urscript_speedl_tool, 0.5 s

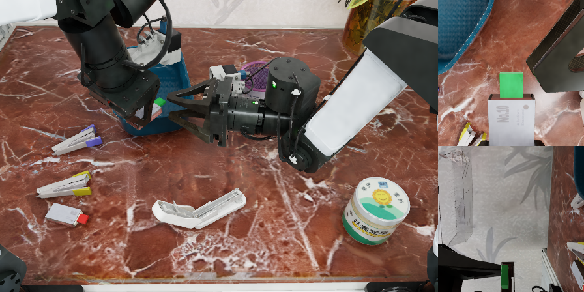R -62 421 441, -99 0 16, 0 100 -2, 38. L -118 407 409, 15 97 18, 78 0 -63, 30. Camera 571, 2 76 65, 100 -2 0

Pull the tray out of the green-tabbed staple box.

speedl(in_tool([-0.001, 0.000, 0.012, 0.00, 0.00, -0.01]), a=5) # right
rq_move(166) # right
speedl(in_tool([0.000, 0.000, 0.000, 0.00, 0.00, 0.00]), a=5) # left
rq_move(180) # left
